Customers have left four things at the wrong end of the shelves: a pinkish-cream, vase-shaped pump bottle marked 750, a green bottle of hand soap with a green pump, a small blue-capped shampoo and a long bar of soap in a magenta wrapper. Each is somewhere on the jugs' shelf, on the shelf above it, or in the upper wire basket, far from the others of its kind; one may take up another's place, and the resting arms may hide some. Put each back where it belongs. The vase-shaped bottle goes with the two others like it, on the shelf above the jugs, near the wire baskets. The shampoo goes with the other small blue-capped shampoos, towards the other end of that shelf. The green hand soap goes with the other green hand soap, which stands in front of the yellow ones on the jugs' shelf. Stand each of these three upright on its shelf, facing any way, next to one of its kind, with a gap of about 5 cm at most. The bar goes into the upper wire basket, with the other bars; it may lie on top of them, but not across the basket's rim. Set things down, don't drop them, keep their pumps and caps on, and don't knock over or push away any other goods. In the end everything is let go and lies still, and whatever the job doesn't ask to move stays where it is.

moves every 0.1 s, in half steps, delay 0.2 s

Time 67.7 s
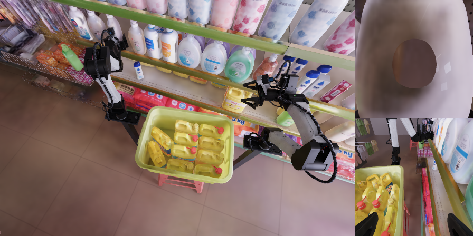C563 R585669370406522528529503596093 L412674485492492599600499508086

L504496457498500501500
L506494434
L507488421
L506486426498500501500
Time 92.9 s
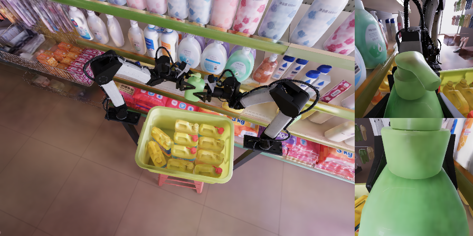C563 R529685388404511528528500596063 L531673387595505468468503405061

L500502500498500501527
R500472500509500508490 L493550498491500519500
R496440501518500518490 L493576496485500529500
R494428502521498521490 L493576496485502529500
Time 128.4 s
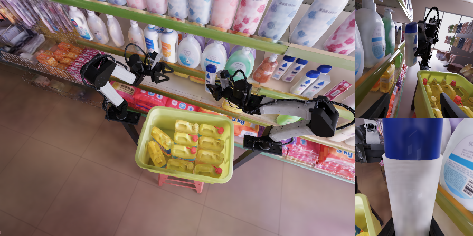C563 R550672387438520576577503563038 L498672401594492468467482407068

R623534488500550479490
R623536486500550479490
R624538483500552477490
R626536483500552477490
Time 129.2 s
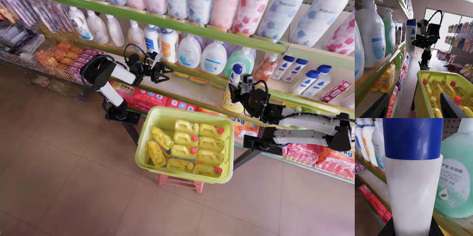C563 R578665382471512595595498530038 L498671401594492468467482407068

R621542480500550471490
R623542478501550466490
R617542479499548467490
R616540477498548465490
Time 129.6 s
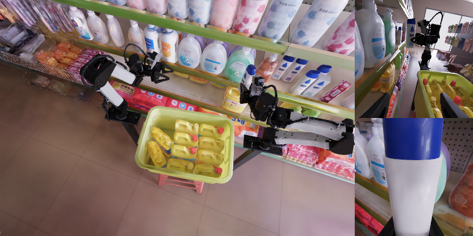C563 R592663379489508599599498511038 L498671401594492468467482407068

R616538475498548463490
R607540476498546463490
R609538473496546464490
R607536474495546462490
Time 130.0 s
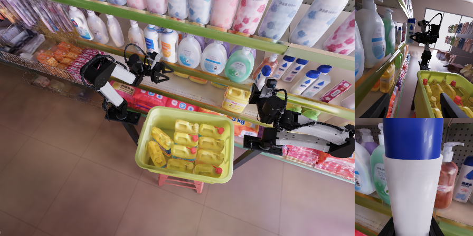C563 R607660376508503600600500492038 L498671401594492468467482407068

R599538474493544460490
R588534479493540467490
R572532484492534471490
R561528489491528476490
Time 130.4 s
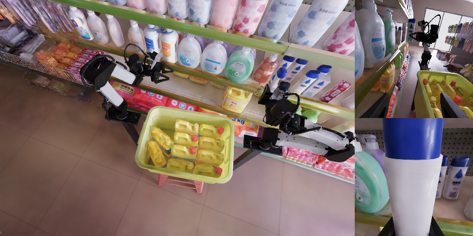C563 R620659373525500597597501475038 L498671401594492468467482407068

R550530492493522481490
R538530495491518482490
R529532498491514482490
R521534500491510482490
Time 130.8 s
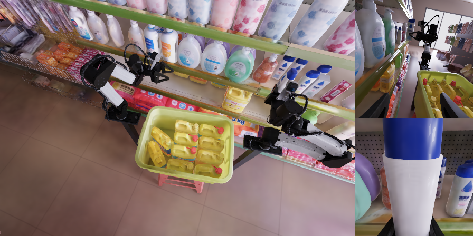C563 R629658371536499593593504464038 L498671401594492468467482407068

R513534502491506482490
R509536504488506480490
R508536506488506479490
R508538506486508479490
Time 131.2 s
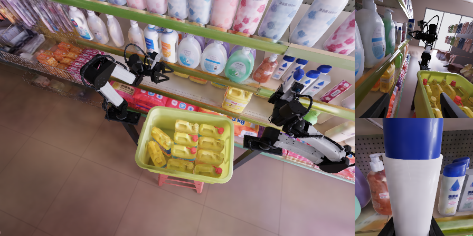C563 R633657370542498591591507459038 L498671401594492468467482407068

R502538506486504479490
R495538505486500479490
R491538507486498479490
R493538506486500479490
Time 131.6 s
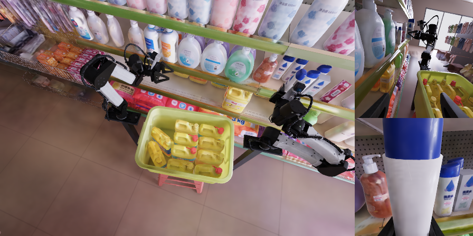C563 R635657370545498589589507456038 L498671401594492468467482407068

R493540506486500479490
R495534505486500481490
R499524502489500484490
R500516500490500486490
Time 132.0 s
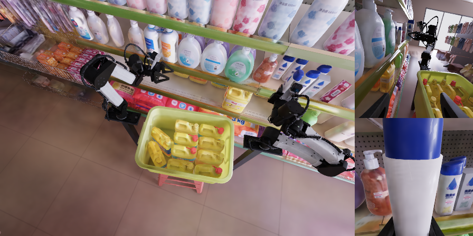C563 R634660371544498590590503456038 L498671401594492468467482407068

R500514500493500490490
R500510500493500491490
R500506500
hold
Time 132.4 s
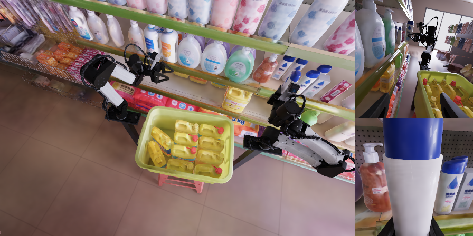C563 R634662371544499590590497456038 L498671401594492468467482407068

hold
hold
R502496499
R502496499
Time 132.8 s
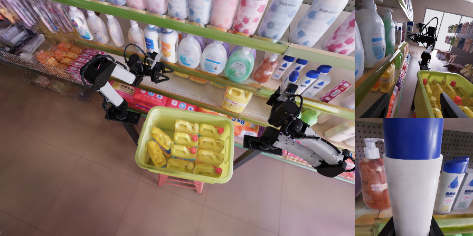C563 R634663371544499590590494456038 L498671401594492468467482407068

R502496499
R502496499
R500496500
R500496500
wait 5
R489496513504496505490
R477498527509492510490
R473498545509490510490
R470500556509488508490
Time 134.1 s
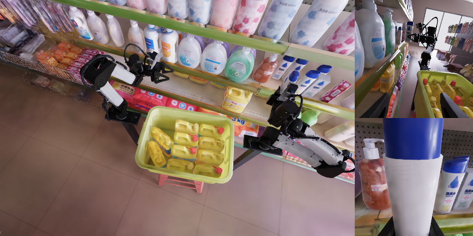C563 R634662372544499590590496456038 L498671401594492468467482407068

R481502564508488506490
R486502566510488506490
R500488573514488506490
R509472576519486509490
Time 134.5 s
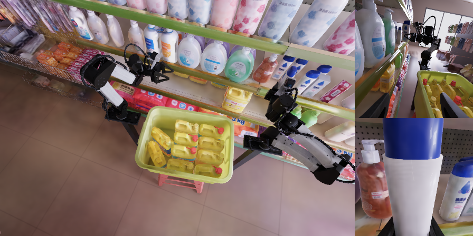C563 R634663380546500589589496454038 L498671401594492468467482407068

R505466561521484509490
R500470550523482508490
R497470542525482507490
R504478536523484506490
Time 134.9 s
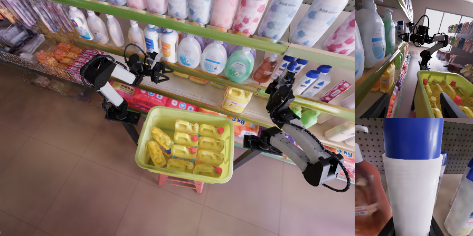C563 R638665390546502589589496455038 L498671401594492468467482407068

R511490530518488503490
R506494521520486503490
R502494516519488501490
R501494512519488501490
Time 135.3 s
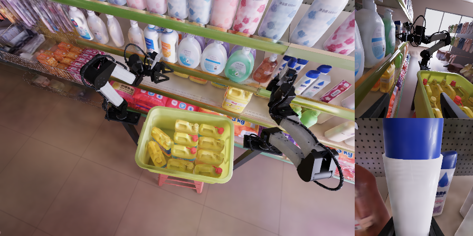C563 R641667395543502590590498457038 L498671401594492468467482407068

R500490508521490500490
R501490504521492500490
R501494502521494500490
R500490500521496500490
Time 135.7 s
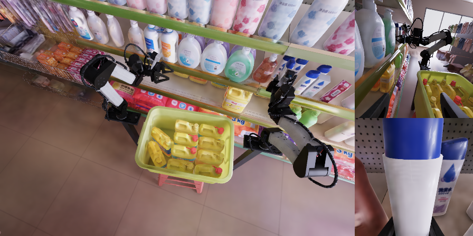C563 R642673398539504592592498461038 L498671401594492468467482407068

R499488498521498500490
R499480498521498500490
R501486496516498499490
R501492496513500501490
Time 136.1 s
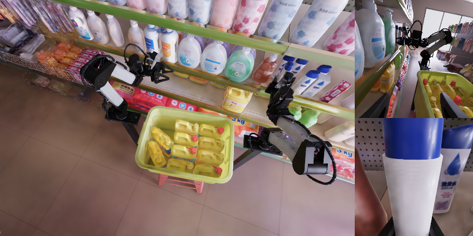C563 R642675398538502592592499462038 L498671401594492468467482407068

R501498496510500499490
R499498496510500499490
R501498496510500499490
R500496494508500500490
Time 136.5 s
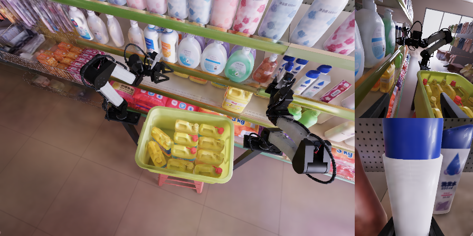C563 R643675398538500593593500462038 L498671401594492468467482407068

R498498494506500498490
R499506496502500499490
R497508497499500498490
R497512497498500499490
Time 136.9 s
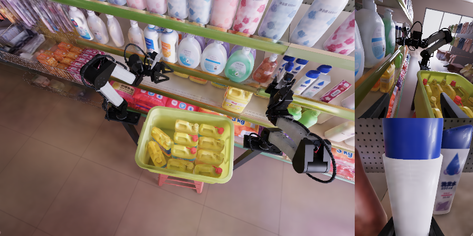C563 R643675398538499593593500462038 L498671401594492468467482407068

R497512497
R499512496
R499512496
R499512496
R499512496
R499512496
R499512496
R499512496
R499512496
R499510498
R499512498
R498512501
R498510501
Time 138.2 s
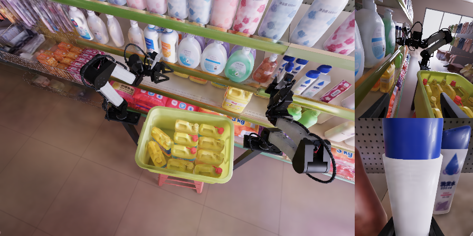C563 R643675398538498593593501462038 L498671401594492468467482407068

R498510501494500500490
R500510500
R500510500
R500510500
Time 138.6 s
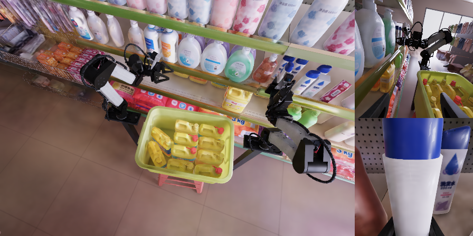C563 R642675398538498593593501462038 L498671401594492468467482407068

R500510500
R501510502
R501510502
R501510502
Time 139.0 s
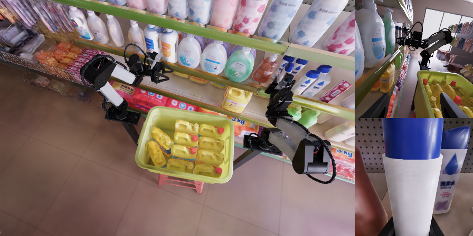C563 R642675397538498593593501462038 L498671401594492468467482407068

R499508502
R501508502
R501506502
R500504500
R499468498512500499522
R499434498527498499522
R499432498527498499520
R499426498530500498500
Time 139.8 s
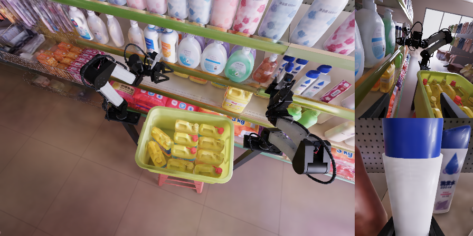C563 R643676397538500592592500462057 L498671401594492468467482407068

R501428487529502498500
R502428477528504496500
R500424471528504496500
R497424468530504496500
R497430468526506497500
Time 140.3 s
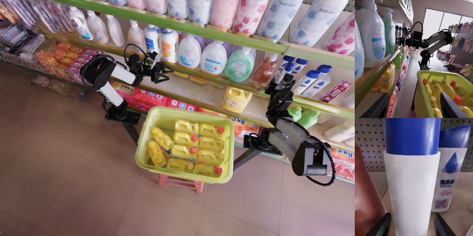C563 R642674396537498593593500463058 L498671401594492468467482407068

R499434467526506497500
R500432465527508499500
R502428464527508499500
R504414447530510498500
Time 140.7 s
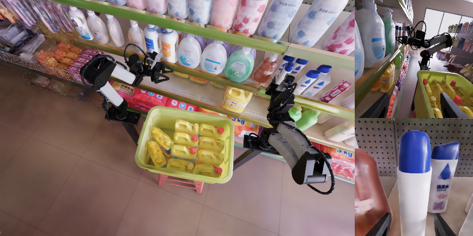C563 R640670392537493593593500463058 L498671401594492468467482407068

R508398431533514499500
R498398428533510499508
R491410430527504501508
R512410432518502505505
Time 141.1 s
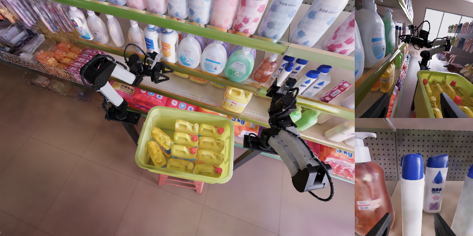C563 R638663385537485592593501463061 L498671401594492468467482407068

R538402429515504510500
R562404434513514511500
R556426447511512509500
R538458466507508504500
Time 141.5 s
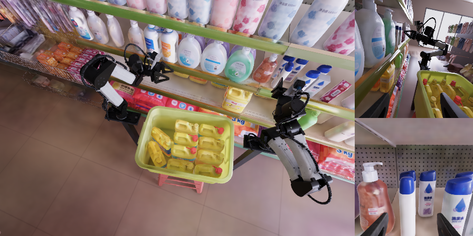C563 R643652375542483589591503458065 L498671401594492468467482407068

R529462471509504504500
R521454471513502501500
R520440467518502499500
R517438472519500495500
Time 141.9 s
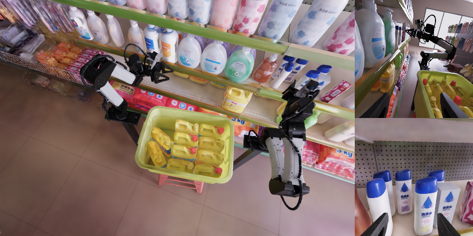C563 R653654370554493584584501446065 L498671401594492468467482407068

R519442478517500493500
R529454484514500490500
R537460490510500485500
R523458500512494484500
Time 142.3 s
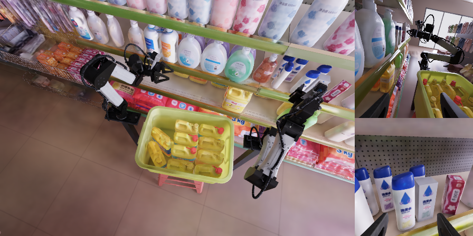C563 R661656364564497577577502436065 L498671401594492468467482407068

R527458507510490478500
R539454506511490472500
R559450494509498466500
R561454495507494465500
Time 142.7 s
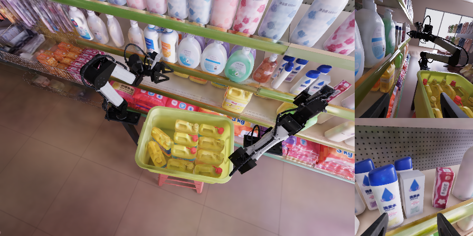C563 R670661362568503573573504432065 L498671401594492468467482407068

R554450501506488461500
R535438505506488457500
R528440504505488459500
R524440504505490459500
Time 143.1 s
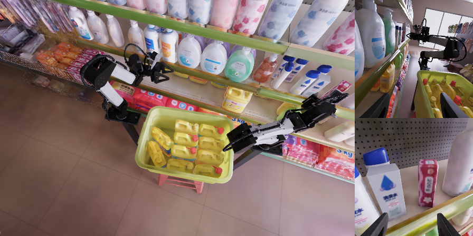C563 R682667360569508572571507430065 L498671401594492468467482407068

R529448498504494463500
R527456499503496468500
R522452498503496468500
R518448497503496466500
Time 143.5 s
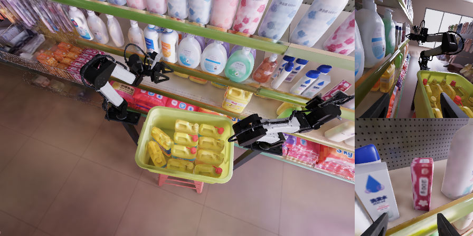C563 R686669360567508574573507432065 L498671401594492468467482407068

R515448496503498466500
R512448497503498466500
R512450497501498468500
R513454494502500470500
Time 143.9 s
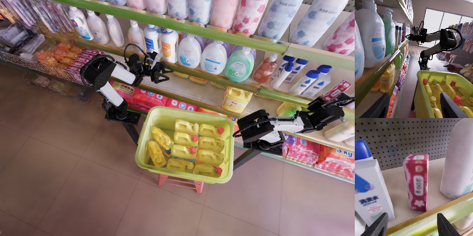C563 R689670360566508574574508433065 L498671401594492468467482407068

R515456494502500470500
R511452495501500468500
R507448496501500468500
R503446497503498468500
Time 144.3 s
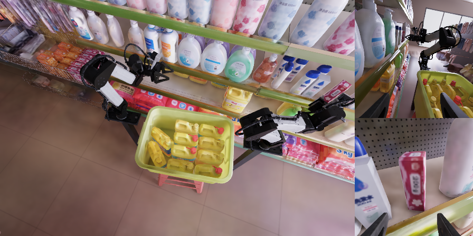C563 R691672359566510574573509433065 L498671401594492468467482407068

R503444497503498468500
R503444497503498468500
R504446499501500468500
R504448499502500470500
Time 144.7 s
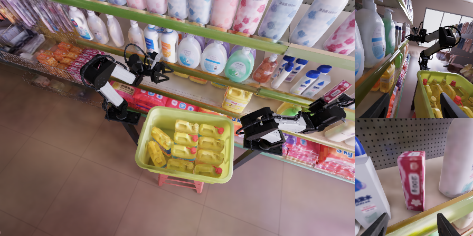C563 R691671359566509574574509433065 L498671401594492468467482407068

R502454499503500472500
R502458499501500475500
R502466499500500479500
R502472499502500485500
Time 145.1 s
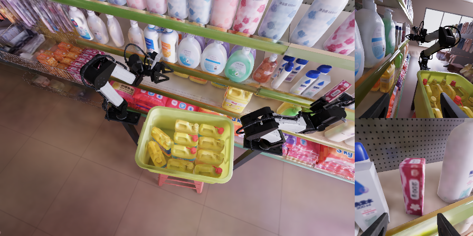C563 R691668359566504575574504433065 L498671401594492468467482407068

R502480499501500489500
R500488500500500494500
R500494500
hold
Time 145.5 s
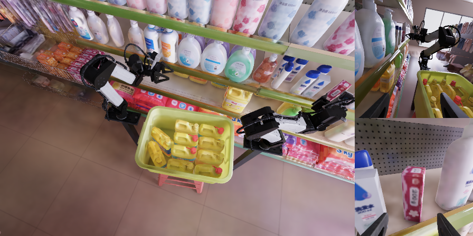C563 R691665359566500575575499434065 L498671401594492468467482407068

hold
hold
R511492503498504499500
R524486506495510497500
R543492525492508500500
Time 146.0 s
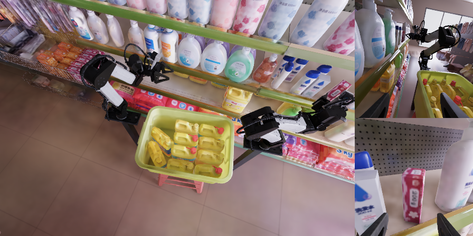C563 R691665359566499575575499434065 L498671401594492468467482407068

R558492544490506503500
R550490538492506500500
R542486530495508497500
R534478524498508492500
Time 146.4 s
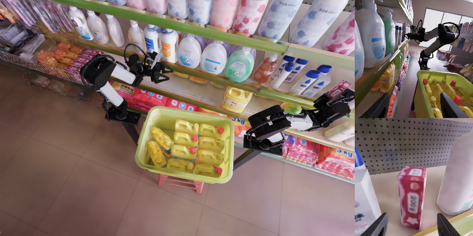C563 R698669365565508575575501434065 L498671401594492468467482407068

R533468528502506491500
R535472528502506493500
R532474526504506493500
R530472525504506493500
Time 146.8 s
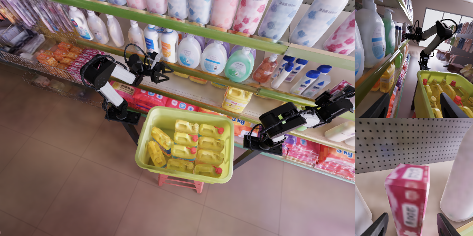C563 R702671369566511574575500434065 L498671401594492468467482407068

R525474522505504495500
R522474521505502495500
R517472516505502495500
R513472511505502495500
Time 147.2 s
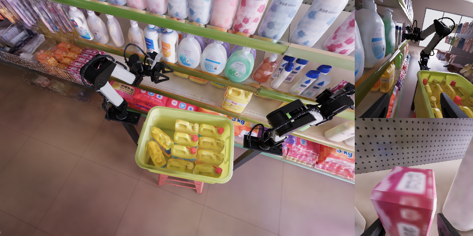C563 R705672372566511574575500433065 L498671401594492468467482407068

R507478509503502495460
R506484507503502497460
R504492505502502499460
R502498506500500500460
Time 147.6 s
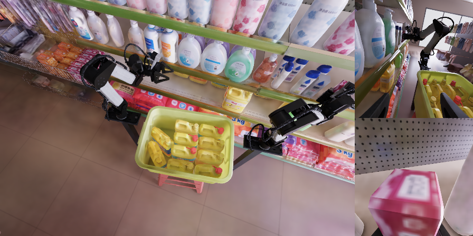C563 R705672373566511574575500434044 L498671401594492468467482407068

R502498506500500500460
R502498506500500500460
R502494506500502500460
R502490506
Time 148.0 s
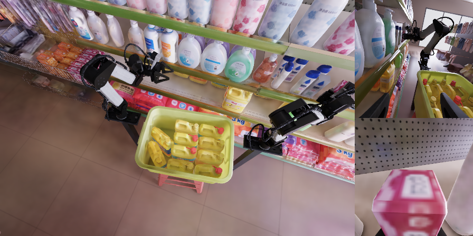C563 R705672373566511574575500434042 L498671401594492468467482407068

R502478506
R502468508501502496490
R502464508
R503458510504500493490
R502458508504500493490
R502458506504500491490
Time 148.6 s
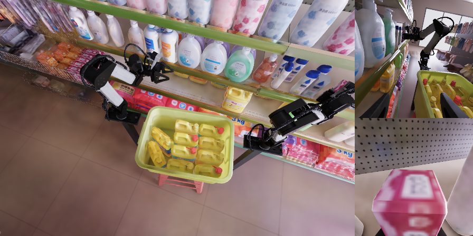C563 R706672374566512574575500433041 L498671401594492468467482407068

R502458506504500491490
R502458506504500491490
R502458506504500491490
R502460506504500491490
R501462504504500491490
R501472502504502493490
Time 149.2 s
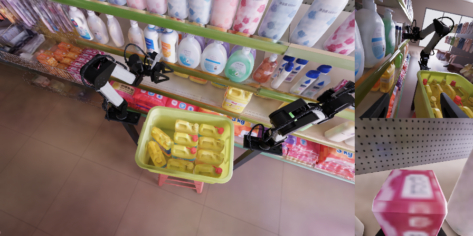C563 R706670374566512574575500434041 L498671401594492468467482407068

R500482500503502495490
R499486498
R499488498
R499490498
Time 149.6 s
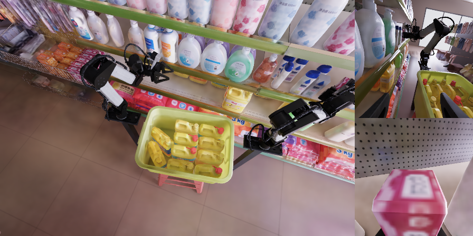C563 R706668375566510574575499434041 L498671401594492468467482407068

R499494498
R502496499
hold
hold
